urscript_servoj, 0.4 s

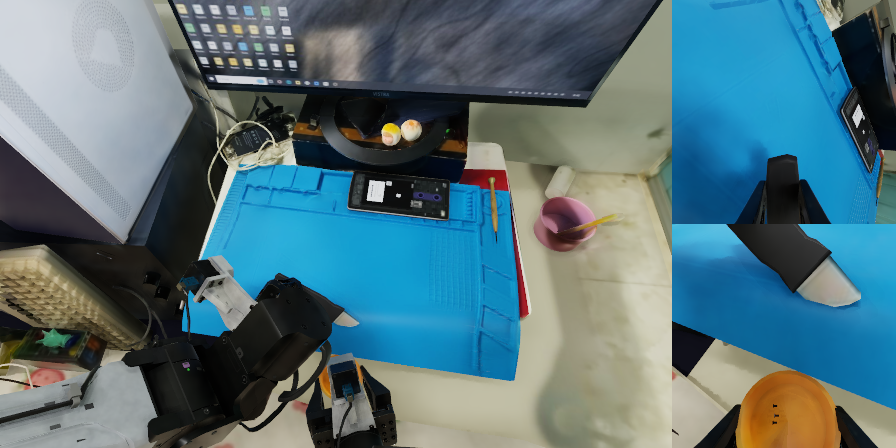R joints 88 120 24 38 56 54, 149 21 -47, 84 27 -47, 29 -96 -3, 63. L joints -53 71 19 1 -36 -94, 241 93 49, 78 -7 -62, 48 -57 67, 24. Camera 39 -3 542, 53 7 -84, 6 -100 -4
servoj([1.5402, 2.0916, 0.4155, 0.6718, 0.9807, 0.9483]) # right
rq_move(86) # right
servoj([-0.9241, 1.2370, 0.3396, 0.0223, -0.6201, -1.6355]) # left
rq_move(191) # left

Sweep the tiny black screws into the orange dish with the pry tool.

servoj([1.5678, 2.0866, 0.4256, 0.6234, 0.9972, 0.9916]) # right
rq_move(196) # right
servoj([-0.9078, 1.2085, 0.3647, -0.0675, -0.5982, -1.6076]) # left
rq_move(255) # left
